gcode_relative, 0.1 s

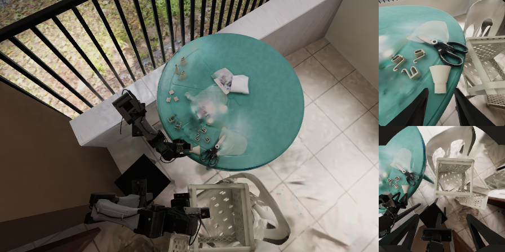R 275 -268 314, 44 3 -90, 3 -100 -2, 92. L 290 19 37, 83 -6 -56, -9 -100 -2, 50. Camera 279 -166 1180, 2 27 -96, 100 -7 0

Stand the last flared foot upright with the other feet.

T2 G91 G1 X0.8 Y0.1 Z-2.8 A0.1 B0.2 C0.0 S49.9
